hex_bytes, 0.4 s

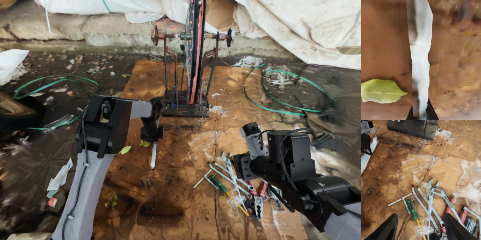R 196 464 212, -17 76 63, 96 0 26, 65. L -129 689 393, 3 100 -5, 100 -3 0, 8. Camera 711, 0 79 61, 100 0 0

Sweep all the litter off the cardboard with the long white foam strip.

8008008008008008004A67FA6447E77F57DA7F5F99
